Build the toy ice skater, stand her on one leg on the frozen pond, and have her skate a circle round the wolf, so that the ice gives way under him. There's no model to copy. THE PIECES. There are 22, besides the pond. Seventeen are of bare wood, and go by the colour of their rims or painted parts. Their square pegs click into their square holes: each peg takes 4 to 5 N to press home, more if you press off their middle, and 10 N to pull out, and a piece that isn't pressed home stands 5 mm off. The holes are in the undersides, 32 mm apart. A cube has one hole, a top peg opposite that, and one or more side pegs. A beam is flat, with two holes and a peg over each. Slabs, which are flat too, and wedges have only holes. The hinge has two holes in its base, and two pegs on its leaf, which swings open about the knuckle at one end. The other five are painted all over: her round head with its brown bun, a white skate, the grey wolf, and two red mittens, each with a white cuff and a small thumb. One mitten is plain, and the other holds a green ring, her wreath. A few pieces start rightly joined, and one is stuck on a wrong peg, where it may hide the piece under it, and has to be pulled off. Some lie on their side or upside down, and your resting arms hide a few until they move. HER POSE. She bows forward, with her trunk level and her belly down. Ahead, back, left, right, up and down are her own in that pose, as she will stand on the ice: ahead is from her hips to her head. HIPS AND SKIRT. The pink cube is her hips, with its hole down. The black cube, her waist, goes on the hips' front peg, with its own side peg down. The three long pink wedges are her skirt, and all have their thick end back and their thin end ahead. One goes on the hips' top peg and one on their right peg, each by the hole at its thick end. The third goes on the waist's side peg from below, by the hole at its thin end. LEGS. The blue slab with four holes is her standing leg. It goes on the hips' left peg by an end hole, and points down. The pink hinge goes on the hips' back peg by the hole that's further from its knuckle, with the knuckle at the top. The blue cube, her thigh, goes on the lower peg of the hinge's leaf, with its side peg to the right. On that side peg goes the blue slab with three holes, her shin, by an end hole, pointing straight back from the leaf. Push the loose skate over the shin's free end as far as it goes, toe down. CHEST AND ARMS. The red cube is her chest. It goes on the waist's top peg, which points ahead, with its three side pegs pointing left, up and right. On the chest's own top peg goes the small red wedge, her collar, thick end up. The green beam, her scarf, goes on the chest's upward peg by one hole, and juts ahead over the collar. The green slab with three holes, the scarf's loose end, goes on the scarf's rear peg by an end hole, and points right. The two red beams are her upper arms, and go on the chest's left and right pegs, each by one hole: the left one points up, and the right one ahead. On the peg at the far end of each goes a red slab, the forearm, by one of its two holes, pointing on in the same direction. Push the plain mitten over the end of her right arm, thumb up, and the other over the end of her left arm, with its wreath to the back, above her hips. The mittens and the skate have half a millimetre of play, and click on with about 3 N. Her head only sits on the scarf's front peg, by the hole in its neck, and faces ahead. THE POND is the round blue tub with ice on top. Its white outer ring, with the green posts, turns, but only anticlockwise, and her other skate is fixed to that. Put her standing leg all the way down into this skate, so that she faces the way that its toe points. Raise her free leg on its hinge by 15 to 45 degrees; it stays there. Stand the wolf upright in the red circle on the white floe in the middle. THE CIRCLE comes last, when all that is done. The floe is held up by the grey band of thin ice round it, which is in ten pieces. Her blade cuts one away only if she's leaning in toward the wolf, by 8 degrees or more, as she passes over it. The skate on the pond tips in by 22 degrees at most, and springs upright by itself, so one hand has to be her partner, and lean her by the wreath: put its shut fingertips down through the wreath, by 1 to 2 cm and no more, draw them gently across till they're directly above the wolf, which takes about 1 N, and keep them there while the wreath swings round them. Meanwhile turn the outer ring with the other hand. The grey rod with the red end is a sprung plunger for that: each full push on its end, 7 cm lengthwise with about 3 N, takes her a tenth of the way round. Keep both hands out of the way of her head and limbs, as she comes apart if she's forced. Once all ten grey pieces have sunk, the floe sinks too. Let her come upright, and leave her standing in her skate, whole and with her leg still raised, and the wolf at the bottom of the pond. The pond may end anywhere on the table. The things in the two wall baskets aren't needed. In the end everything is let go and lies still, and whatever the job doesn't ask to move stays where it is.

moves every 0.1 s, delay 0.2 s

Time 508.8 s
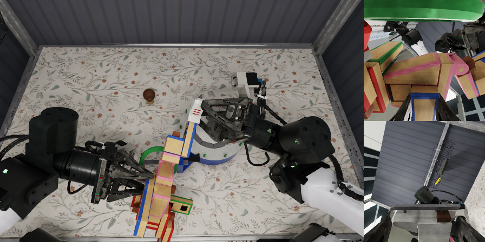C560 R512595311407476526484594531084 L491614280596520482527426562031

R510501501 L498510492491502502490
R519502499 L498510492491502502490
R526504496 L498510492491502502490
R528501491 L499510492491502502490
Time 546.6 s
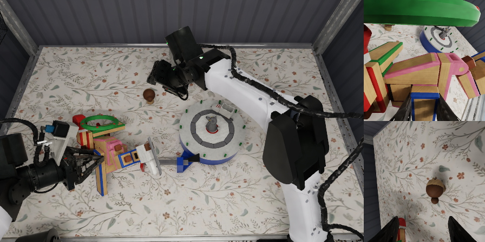C560 R486647366445575536580560498064 L454641306575544550566456439031

R502523494498498489500 L501493503504502500490
R503522493497498490500 L502496502503502499490
R502522493497498490500 L502496502502502499490
R501523493498498490500 L502496502
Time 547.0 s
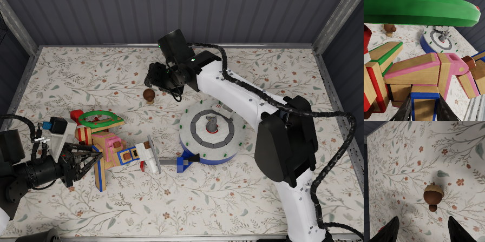C560 R485650367448577538583555502064 L454639307575543551566459437031

R499525493498498489500 L502496502
R500524492497498490500 L502496502
R502521492496498491500 L502496502
R505518491495499492500 L502496501
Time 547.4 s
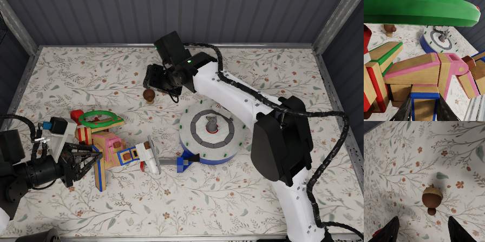C560 R483652368451578540585552504064 L454639307575543551566459437031

R506516491495499493500 L502496501
R506516491495499494500 L502496500
R505517490495499494500 L502496500
R505517490495499494500 L502497500
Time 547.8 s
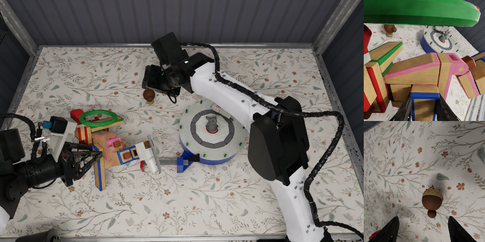C560 R483652368452578540586551504064 L454639308575543551566460437031

R505517490495499494500 L502497500
R505517490495499494500 L502497500
R505517490495499494500 L502497499
R505517490495499494500 L502497499
R504515492495499495500 L502497499
R503511494496499496500 L502497499
R502506497498499498500 L502497499
L502497499
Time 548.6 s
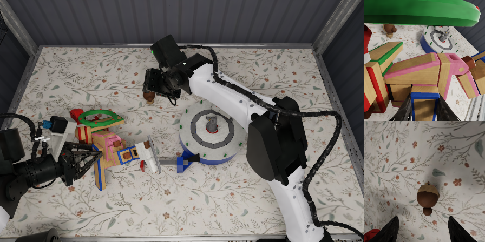C560 R484656366455582537588547503064 L454639308575543551566460437031

L502497500
L501498500
hold
hold
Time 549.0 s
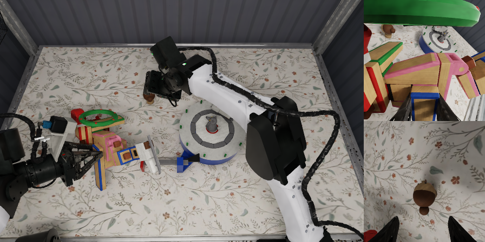C560 R484657366456582536589546503064 L455639308576542550565459436031

hold
hold
hold
hold
hold
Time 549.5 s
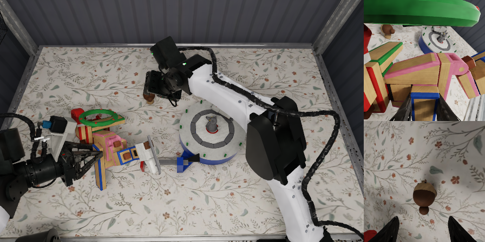C560 R484657366456582536589546504064 L455638307576542550565459436031

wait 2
R495509504
R491517507500501500500
R491517507
R491519506
